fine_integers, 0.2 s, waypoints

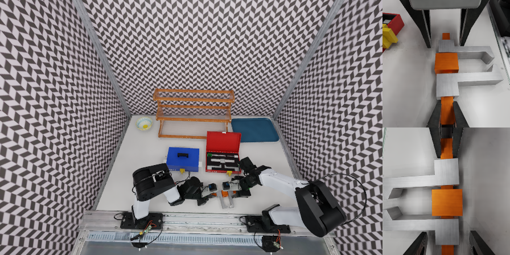R 149 -163 22, -7 41 -91, 99 15 -1, 53. L 132 -54 15, 12 -85 -52, -99 -14 0, 14. Camera -139 46 908, 64 3 -77, 3 -100 -1
14854,-16277,2228,-18194,-21056,-3862,5259,13195,-5386,1507,17269,-14954,9717,1383

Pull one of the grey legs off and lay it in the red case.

14851,-16279,2222,-18223,-21032,-3838,4885,13196,-5387,1508,17282,-14951,9733,36
